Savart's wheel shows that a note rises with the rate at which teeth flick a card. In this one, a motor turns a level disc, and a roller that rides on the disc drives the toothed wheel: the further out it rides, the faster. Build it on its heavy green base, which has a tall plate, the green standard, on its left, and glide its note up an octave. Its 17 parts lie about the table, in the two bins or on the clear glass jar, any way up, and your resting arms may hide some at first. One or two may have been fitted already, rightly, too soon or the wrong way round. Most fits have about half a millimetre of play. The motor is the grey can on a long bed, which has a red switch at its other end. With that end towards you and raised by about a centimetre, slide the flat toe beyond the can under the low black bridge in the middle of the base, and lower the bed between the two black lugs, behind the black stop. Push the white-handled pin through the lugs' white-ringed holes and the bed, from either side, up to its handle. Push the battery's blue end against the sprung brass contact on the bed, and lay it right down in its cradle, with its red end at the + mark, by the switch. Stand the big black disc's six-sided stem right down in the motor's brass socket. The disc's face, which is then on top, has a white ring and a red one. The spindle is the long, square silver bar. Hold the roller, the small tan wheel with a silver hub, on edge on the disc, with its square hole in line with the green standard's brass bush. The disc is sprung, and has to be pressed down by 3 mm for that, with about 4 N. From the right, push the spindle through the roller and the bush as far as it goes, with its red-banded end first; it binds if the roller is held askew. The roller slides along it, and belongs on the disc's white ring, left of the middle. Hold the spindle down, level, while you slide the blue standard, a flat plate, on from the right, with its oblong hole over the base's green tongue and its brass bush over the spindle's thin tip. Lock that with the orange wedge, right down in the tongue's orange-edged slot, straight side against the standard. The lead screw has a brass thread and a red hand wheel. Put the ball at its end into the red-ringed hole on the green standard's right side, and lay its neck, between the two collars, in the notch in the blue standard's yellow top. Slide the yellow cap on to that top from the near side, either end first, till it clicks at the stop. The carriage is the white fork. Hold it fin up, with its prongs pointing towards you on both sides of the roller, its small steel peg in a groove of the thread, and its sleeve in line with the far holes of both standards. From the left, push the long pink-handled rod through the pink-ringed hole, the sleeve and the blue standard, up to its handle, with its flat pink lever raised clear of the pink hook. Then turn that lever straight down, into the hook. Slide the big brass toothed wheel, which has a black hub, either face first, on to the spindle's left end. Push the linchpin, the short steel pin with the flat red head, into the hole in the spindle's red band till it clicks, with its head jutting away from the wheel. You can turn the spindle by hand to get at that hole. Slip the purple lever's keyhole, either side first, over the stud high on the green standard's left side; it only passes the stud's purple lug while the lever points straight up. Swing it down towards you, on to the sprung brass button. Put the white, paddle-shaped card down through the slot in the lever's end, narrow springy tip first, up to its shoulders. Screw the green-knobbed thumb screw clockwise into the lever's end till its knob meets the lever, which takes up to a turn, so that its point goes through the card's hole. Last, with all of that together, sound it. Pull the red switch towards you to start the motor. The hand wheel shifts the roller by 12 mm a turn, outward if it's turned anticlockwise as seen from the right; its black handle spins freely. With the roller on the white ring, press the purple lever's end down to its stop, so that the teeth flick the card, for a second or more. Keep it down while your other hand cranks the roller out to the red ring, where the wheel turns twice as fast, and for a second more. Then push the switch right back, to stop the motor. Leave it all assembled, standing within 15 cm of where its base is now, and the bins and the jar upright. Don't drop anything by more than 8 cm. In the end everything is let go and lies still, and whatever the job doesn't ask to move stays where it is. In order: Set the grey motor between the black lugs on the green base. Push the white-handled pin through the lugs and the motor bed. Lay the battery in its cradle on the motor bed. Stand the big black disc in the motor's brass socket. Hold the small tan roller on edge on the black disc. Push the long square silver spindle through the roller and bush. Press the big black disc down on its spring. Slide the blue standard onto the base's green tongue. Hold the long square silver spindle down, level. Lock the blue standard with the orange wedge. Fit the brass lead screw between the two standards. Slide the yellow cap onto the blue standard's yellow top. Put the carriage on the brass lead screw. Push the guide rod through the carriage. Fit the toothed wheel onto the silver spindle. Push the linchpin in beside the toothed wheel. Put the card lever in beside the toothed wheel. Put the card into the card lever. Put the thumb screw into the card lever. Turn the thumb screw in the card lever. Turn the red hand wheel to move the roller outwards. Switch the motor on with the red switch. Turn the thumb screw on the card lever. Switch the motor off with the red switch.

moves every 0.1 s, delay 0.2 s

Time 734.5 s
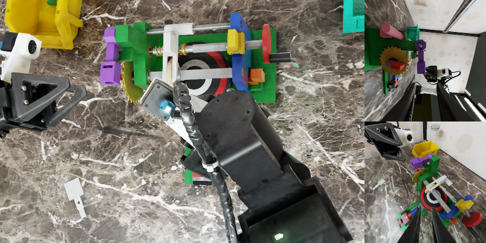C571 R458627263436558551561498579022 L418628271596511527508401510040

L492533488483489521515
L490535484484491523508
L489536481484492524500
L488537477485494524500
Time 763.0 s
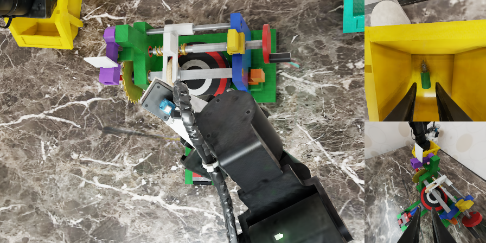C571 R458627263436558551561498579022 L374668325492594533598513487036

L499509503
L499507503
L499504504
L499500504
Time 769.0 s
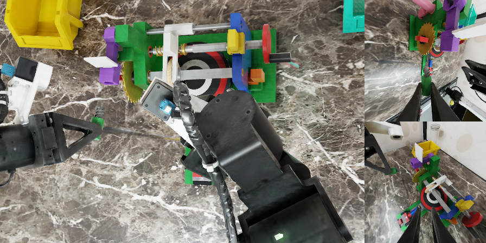C571 R458627263436558551561498579022 L422636257558579520579440509017

L513481508507500491490
L509483510507501493490
L507484511506502494490
L507485513506502494490
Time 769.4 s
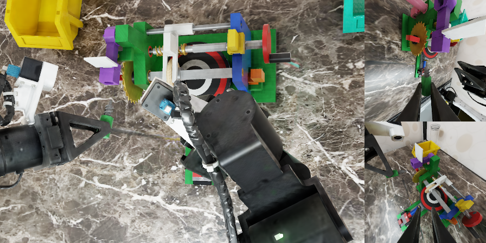C571 R458627263436558551561498579022 L425635258561576522576436511017

L507485514506502495490
L507486510506502495490
L506485508506502495490
L505486506506502495490
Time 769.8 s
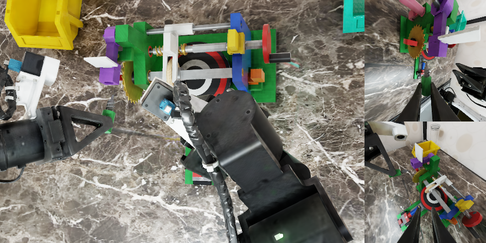C571 R458627263436558551561498579022 L426635260562575522575435511017

L505486506506502495490
L505486506506502495490
L505486506506502495490
L504487505505502496490
L503489504504502497490
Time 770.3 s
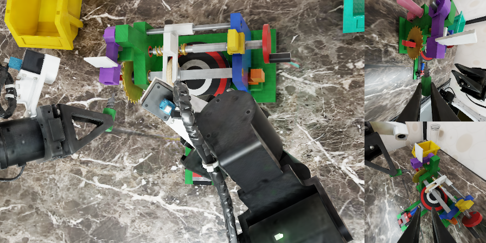C571 R458627263436558551561498579022 L427634261564574523574433509017

L502492502503501498490
L501496500
L499498499
L499499498
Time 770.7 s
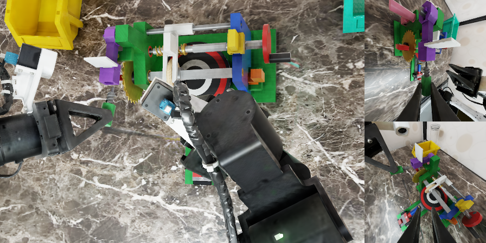C571 R458627263436558551561498579022 L428631262566571524572431507017

L499500498
L499499498
L499500498
L499500498
L499501498
L499502499
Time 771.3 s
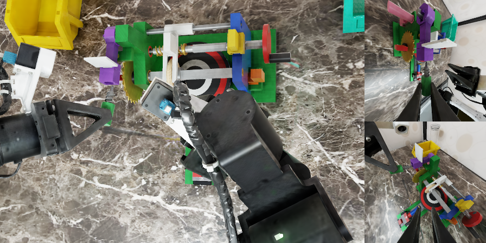C571 R458627263436558551561498579022 L428631262566571525572431506017

L499503499
L499503499
L499503499
L499503499
L499503499
L499503499
L499504500505495501490
L499505501511490502490
L499502505511490501490
L502493514510493500490
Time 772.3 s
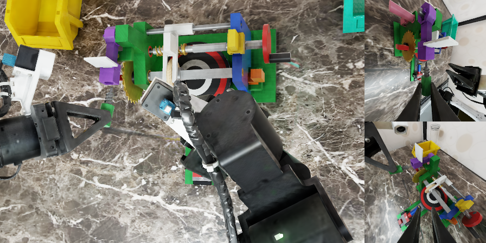C571 R458627263436558551561498579022 L427632261565571526572431506017

L503489521508495499490
L503493519505497499490
L503495515504497499490
L504496514503498499490
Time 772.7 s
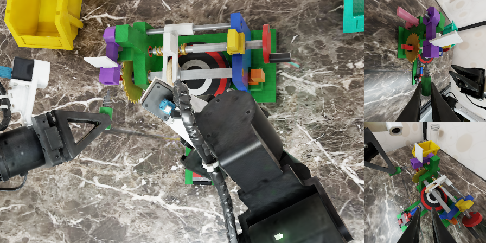C571 R458627263436558551561498579022 L426633261563570534573432505017

L503495512503498499490
L503496511
L503496511
L503496511
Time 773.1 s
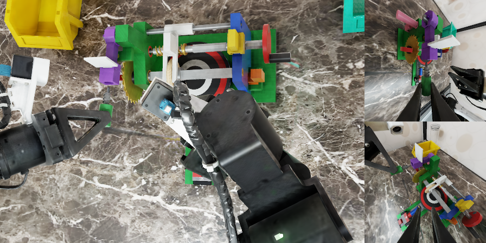C571 R458627263436558551561498579022 L426633262563569535572431505017

L503496509
L502497506
L501498503
hold
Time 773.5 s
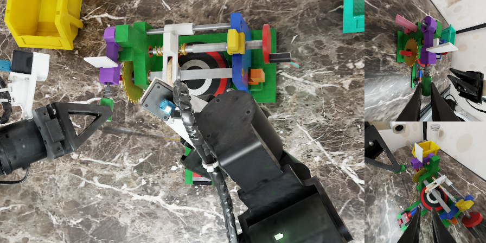C571 R458627263436558551561498579022 L427632264563568537572431505017

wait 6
L501501501
L502501502499501500490
L502501502
hold
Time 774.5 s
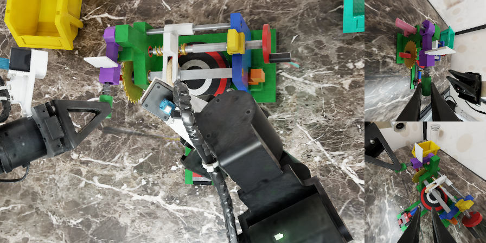C571 R458627263436558551561498579022 L427632265563568538572431505017

L501500498
L500500497
L500500498
L500500498
L501500497
L501500497
L500500498
L500500498
L500500498
hold
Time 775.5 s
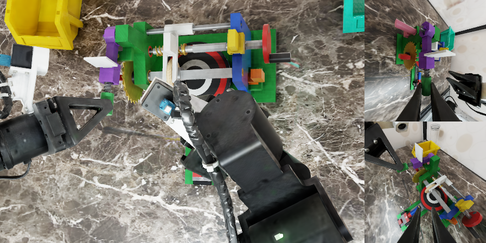C571 R458627263436558551561498579022 L427632266563568537572431505017

L500500500
L500500503
L500500505
L501500507
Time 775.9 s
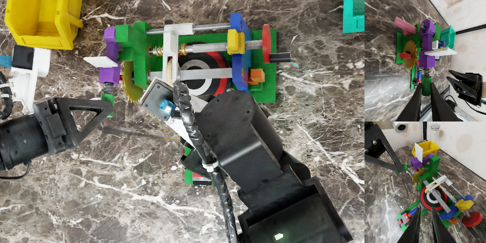C571 R458627263436558551561498579022 L427632265563568537572431505017

L501502507
L500503508
L500503508
L499502509
